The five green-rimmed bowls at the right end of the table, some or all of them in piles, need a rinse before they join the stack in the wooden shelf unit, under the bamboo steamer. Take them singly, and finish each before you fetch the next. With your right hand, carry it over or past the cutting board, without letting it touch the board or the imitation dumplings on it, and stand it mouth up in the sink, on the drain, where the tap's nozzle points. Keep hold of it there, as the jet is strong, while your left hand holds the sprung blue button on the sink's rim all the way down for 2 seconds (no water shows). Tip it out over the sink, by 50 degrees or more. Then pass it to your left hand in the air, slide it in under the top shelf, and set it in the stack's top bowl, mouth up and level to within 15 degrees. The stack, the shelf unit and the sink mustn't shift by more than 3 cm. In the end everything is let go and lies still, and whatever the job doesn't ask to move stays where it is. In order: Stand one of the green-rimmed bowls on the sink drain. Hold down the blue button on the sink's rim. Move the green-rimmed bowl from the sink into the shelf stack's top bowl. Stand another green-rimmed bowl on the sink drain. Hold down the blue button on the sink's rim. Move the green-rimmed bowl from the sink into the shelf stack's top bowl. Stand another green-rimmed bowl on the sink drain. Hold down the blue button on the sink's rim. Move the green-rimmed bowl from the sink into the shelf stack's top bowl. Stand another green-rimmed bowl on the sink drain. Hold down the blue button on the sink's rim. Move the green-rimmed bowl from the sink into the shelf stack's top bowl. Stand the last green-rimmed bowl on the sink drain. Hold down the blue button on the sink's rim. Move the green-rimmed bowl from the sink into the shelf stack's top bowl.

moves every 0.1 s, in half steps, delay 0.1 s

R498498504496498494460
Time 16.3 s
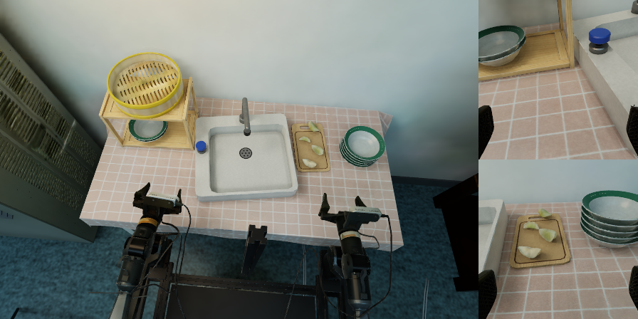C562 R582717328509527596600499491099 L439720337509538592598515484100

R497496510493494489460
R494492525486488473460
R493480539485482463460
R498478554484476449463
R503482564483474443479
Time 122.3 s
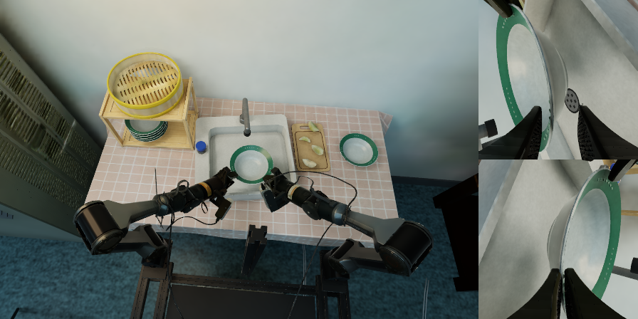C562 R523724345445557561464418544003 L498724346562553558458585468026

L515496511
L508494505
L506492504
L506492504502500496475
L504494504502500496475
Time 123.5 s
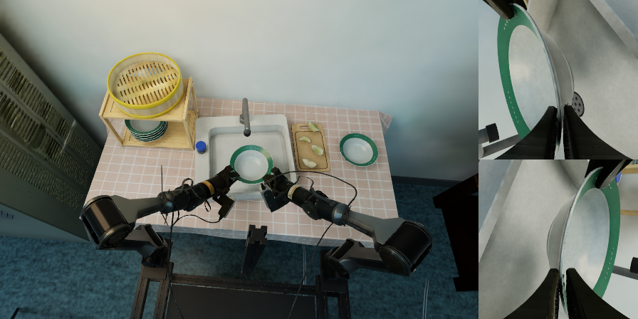C562 R523724345445556562465417544015 L500724348563551558459586469004

R500504496
R511494481498498498511
R524482470498498498511
R541482465498504496506 L481502491498496500497
R555494466496508494500 L461506485496494500497
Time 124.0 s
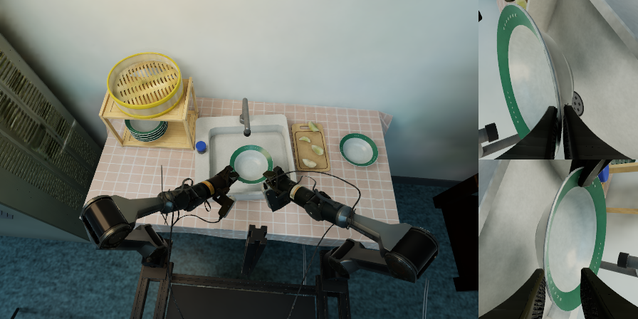C562 R525718343444553563466415541026 L499725348562552559459585468004

R589520489496524494500 L416506477494484500497
R617540511496538496500 L381502471494476500497
R643558531496554498500 L356490477498466500497
R654560544498562500500 L346482484500458500497
R661558551500570500500 L341474491502446500497
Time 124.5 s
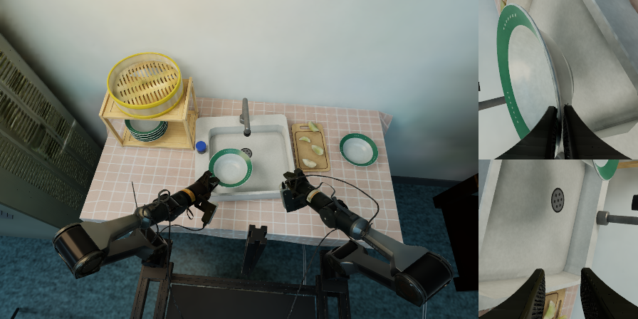C562 R547723347463554576479416549026 L476724343551553567465585459004

R663560551500572500500 L339472495502440500497
R664562547500576498500 L354478502500438500497
R666560545500576496500 L366484509498438502497
R668558541500578496500 L381486523498440502497
R672556539498580496500 L388482535500442502497
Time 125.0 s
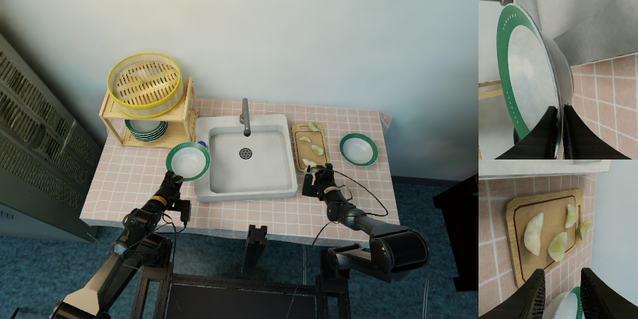C562 R579734358506553585505415553026 L447720344518554582486584448004

R659550537500574496500 L396474554502446504497
R647544536502570496500 L399474570502452504497
R612536525502552496500 L405470592506458504497
R585530515502540498500 L408466608510462503497
R550520504500524498500 L415468615512470501497
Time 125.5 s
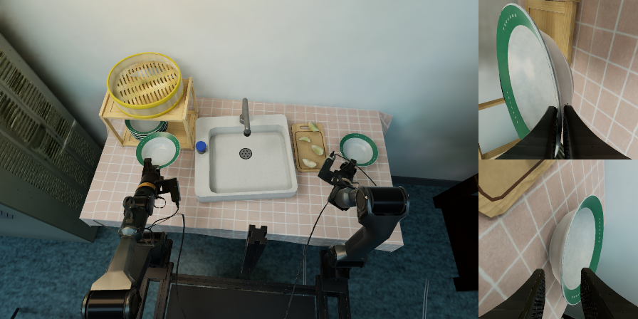C562 R606742366543551574525414545026 L427718358488556582503583444004

R524514500498512500500 L421470615514476501497
R510508495 L439476593514482501497
R506508496 L456482572512488501497
R506508494 L475482542508494503497
R506508494 L486484523506498502497
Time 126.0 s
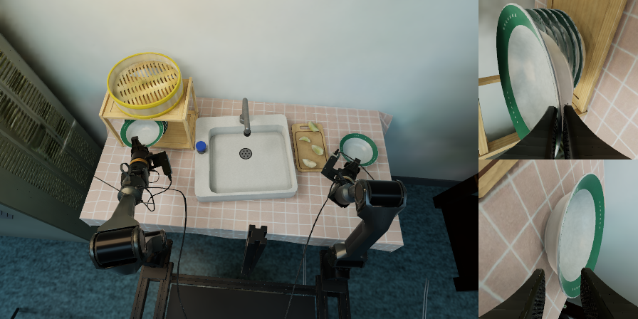C562 R608743367546550573527414543026 L417717374478554582509584447004

R504508494 L493486513506498502497
R502508496 L495488508
R500506496 L495488508
R500506498 L495488508
R500504498 L496488506
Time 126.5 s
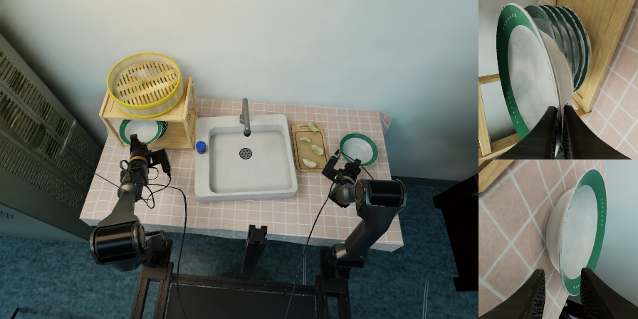C562 R609743366547551572527414543026 L416716376477553582510585448004

L496492504
L498496502
hold
hold
hold
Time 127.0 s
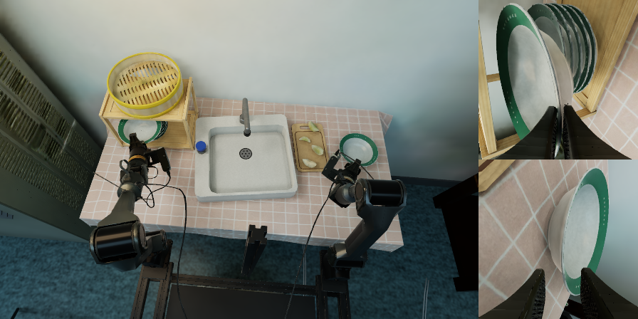C562 R609744366547552572527414544026 L415715376477551583510586450004

hold
L500498520498502498497
L499498540496502498497
L493500561
L489508567
L489522563500502502497
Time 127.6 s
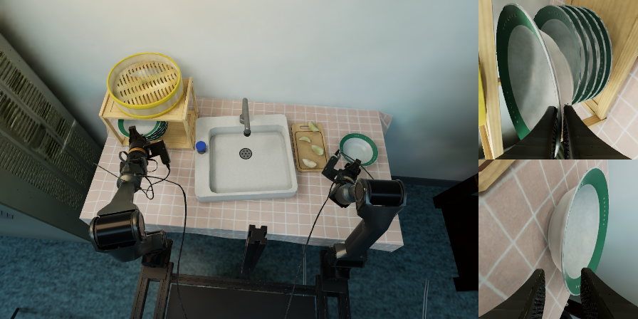C562 R609744366547552572527414544026 L414714384477551583511586450004

L490528555504502504497
L493528543508502503497
L495526535510504505497
L498524526510502503497
L500524522510502503497
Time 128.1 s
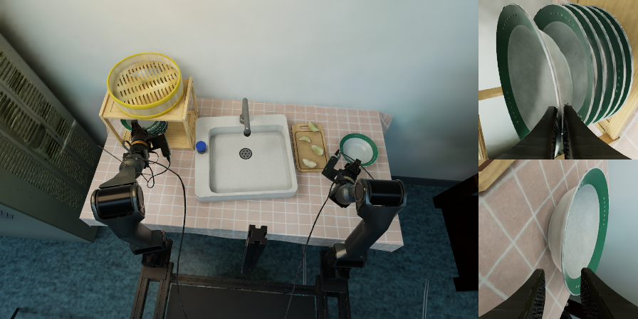C562 R609744366547552572527414544026 L412721395478548585509588453004

L503526514506502502497
L505528510504502502497
L506528506
L506526504502500502497
L506518502
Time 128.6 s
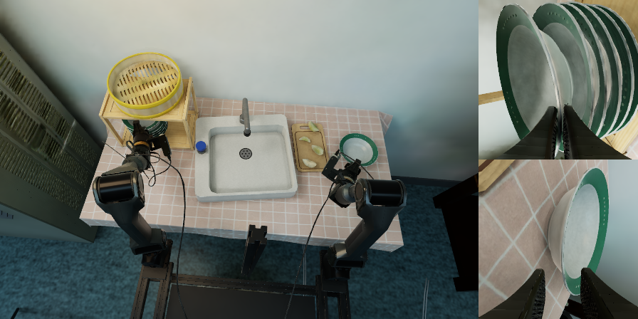C562 R609744366547552572527414544026 L411725398477544587508590457004

L506512498
L506508496
L508506495
L507508493
L507508493
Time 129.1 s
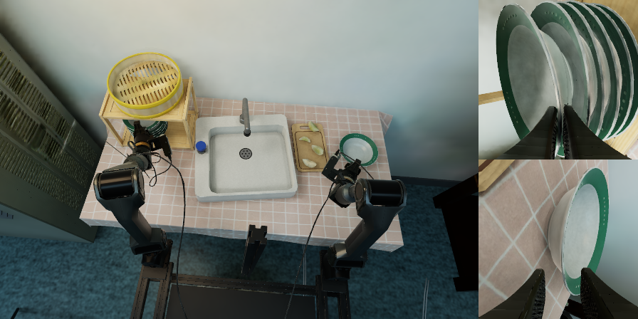C562 R609744366547552572527414544026 L411726398477543587507590458004

L506506496498502500514
L504502498500502500507
hold
L502504498
hold
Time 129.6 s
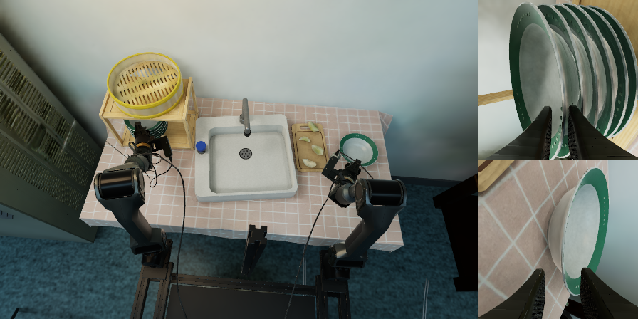C562 R609744366547552572527414544026 L412726398477543587507590458011

hold
hold
L501498490
L503494482
L507490463
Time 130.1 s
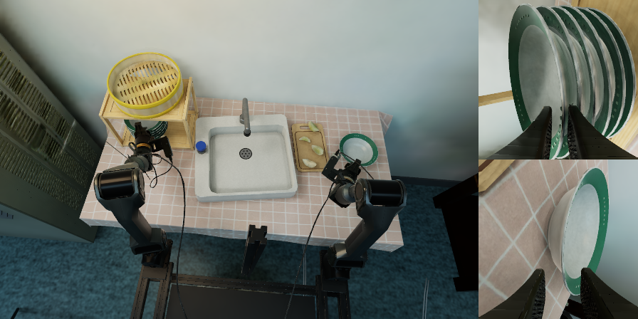C562 R609744366547552572527414544026 L412726397478543588507590458011

L512488451
L510488449
L510490455
L506496471
L505502484
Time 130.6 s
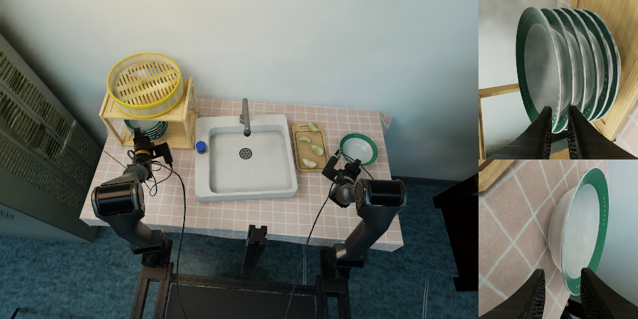C562 R609744366547552572527414544026 L414722389478541588507591460011

L501506492
L502508494
L502508494
L502508494
L500506494
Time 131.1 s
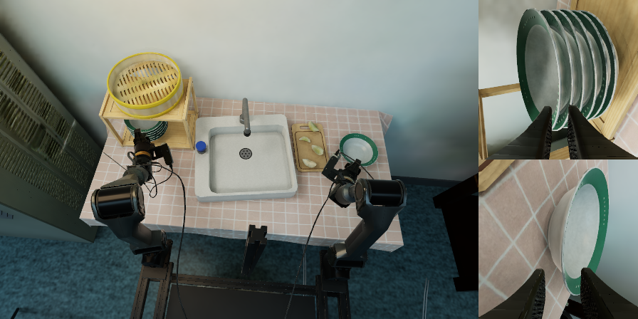C562 R609744366547552572527414544026 L414723388478542588506591459011

L500504496
hold
hold
hold
hold
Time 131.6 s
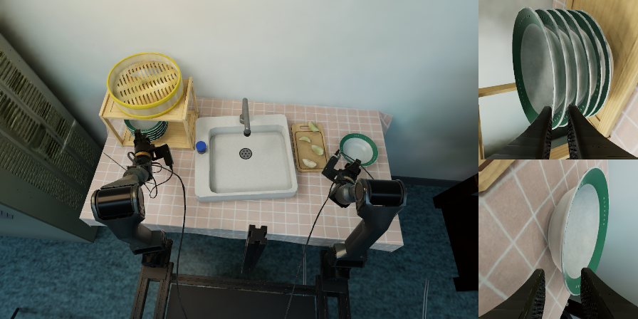C562 R609744366547552572527414544026 L414723388478543588507590458011

R507504513
R514508525
R517510533
R515506537
R513506535
R513506535
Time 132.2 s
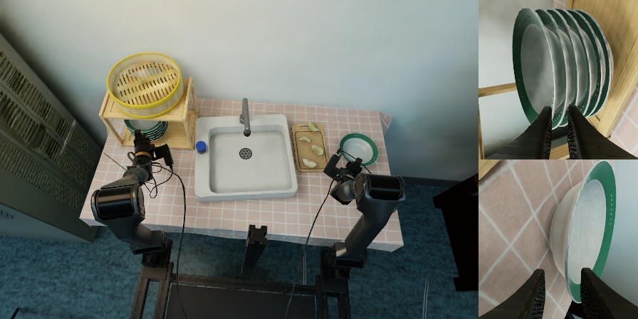C562 R612747369547553570528415545026 L414723388478543588507590458011

R508504527
R504500522
R499498516
R499494514506498498500
R499492514506498498474
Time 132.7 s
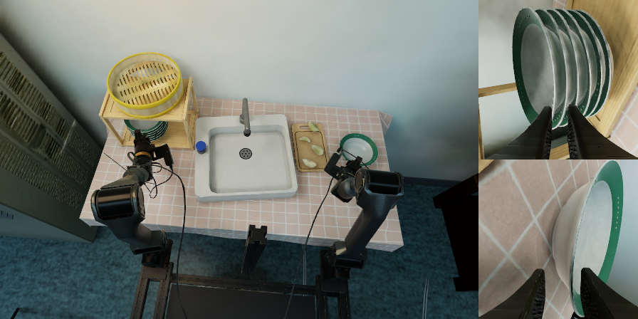C562 R613749371547554570528416545026 L414723388478543588507590458011

R499490514506498498474
R499490512506498498487
R497496508
R499496508
R499496508
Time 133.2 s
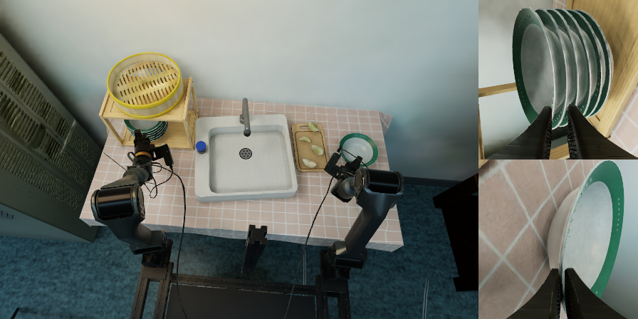C562 R613749372547552571528414544003 L414723388478543588507590458011

R498496506
R500496504
R500496502
R500496502
hold
R500496502
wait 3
R502478502500498500498 L510498499496502498490
R504458500498496502498 L520496496492506499490
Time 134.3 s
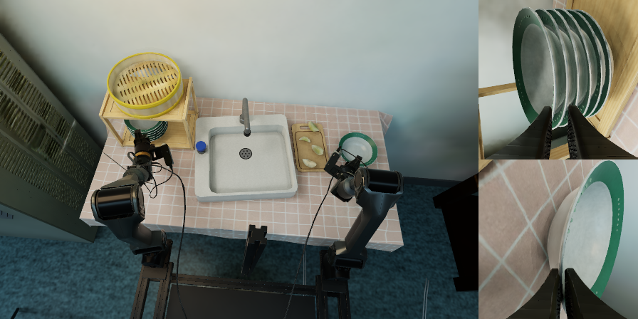C562 R613748372546552572528415544003 L415723388478543587507590457002

R502440500494492502498 L541492491482512497500
R502432498492488503498 L555486490478516498500
R474434498492478503498 L575484488470522498500
R448440498494470502498 L585484483466526499500
R400448502496456500498 L595482480462526497500
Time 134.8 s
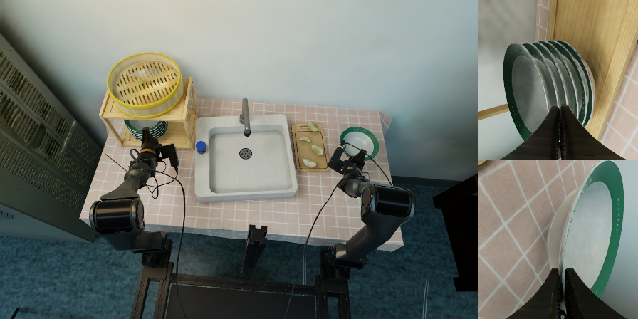C562 R610736372537556574525417550003 L427721385489558581502582442000

R364454507498444498498 L598482476460526497500
R336462507500436498498 L604480476456526499500
R328472502500436498498 L606480474456526501500
R325480498500438500498 L603482480456524503500
R325484496500440500498 L597488486458522505500
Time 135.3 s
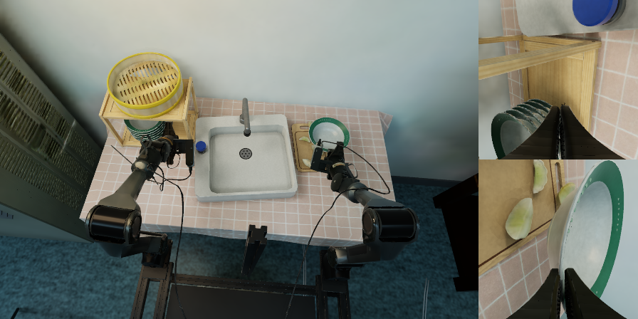C562 R579728375504555583502417555003 L449716380505578563491563423000

R325488496500442500498 L582498501462518507500
R325486500502444500498 L569504513466514507500
R326500502500448500498 L550514522474510506500
R327520500498450498498 L538524527478508506500
R337540497498454498498 L524538522484504503500
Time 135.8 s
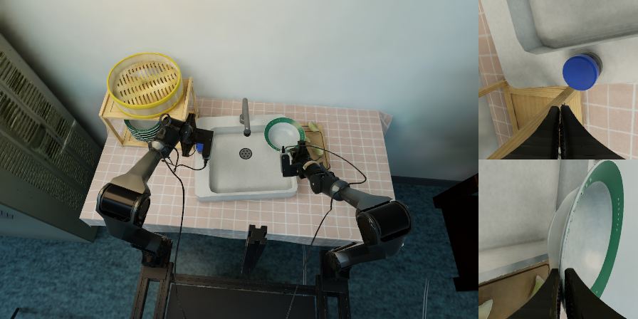C562 R543728374471556578480417552003 L463716382507589545480545413000

R345552494498456498498 L515548517490504503500
R377554498500468500498 L507554509494502502500
R406552499502476502498 L505554508
R448546502504488502498 L500556498
R476544504504494504498 L497556490
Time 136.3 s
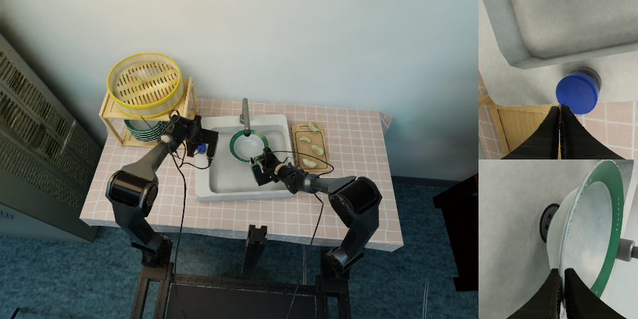C562 R519742372456560567466420549003 L465725383507591540478540411000

R491532507 L498548494
R496524506 L498542500
R500512504 L498538502
R504508500 L498538498
R506508498 L495548492
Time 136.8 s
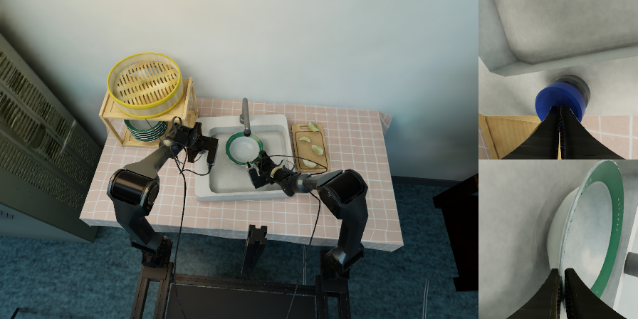C562 R517746373453557568467418546003 L465731382508590542478543412000

R506508498 L493558485
R506508498 L492566481
R506508498 L490572475492500503500
R508508497 L487580469488500505500
R506506496 L485584463483500507500
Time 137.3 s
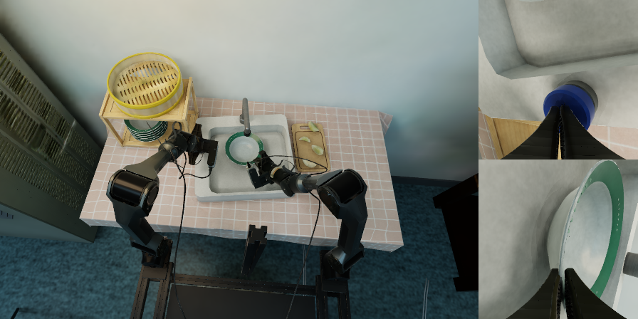C562 R517746374453556568468417546003 L466733384511586550480551416000

R506506496 L485580461479500508500
R506506498 L483578457475500510500
R506506498 L482578455475500510500
R506506498 L482578455475500510500
R504506498 L482578455473500510500
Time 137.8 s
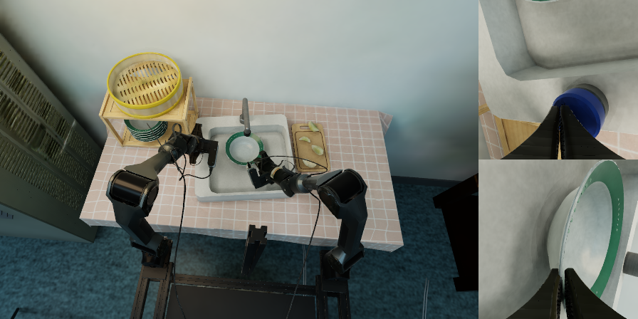C562 R518746373453556568468417546003 L466733385512584553480555418000

R504504498 L480578453473500510500
R504504498 L480578453473500510500
R504504498 L480578453473500510500
R502504498 L480578453471498510500
R502504498 L480578453471498510500
R502504498 L480578453471498510500
R502504498 L480578453471498510500
R502504498 L480576453473498510500
R502504498 L480576453473498510500
R502504498 L480576453471498510500
R502504498 L480578453471498510500
R502504498 L480578453471498510500
L480576453471498510500
L480576453473498510500
L480576453473498510500
L480578453471498510500
L480578453471498510500
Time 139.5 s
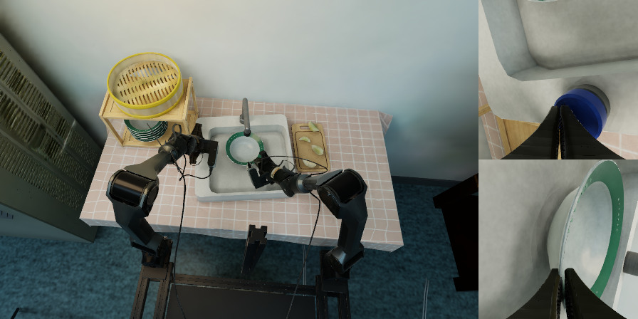C562 R518746374453556568468417546003 L466733386512584554480555419000

L480578453471498510500
L480576453473498510500
L480576453473498510500
L480578453471498510500
L480578453471498510500
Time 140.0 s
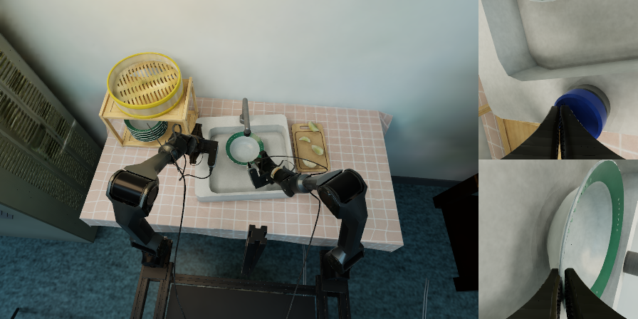C562 R518746374453556568468417546003 L466733386512584554480555419000

L480578453471498510500
L480576453471500510500
L480576453471500510500
L480576453473500510500
L480576453471498510500
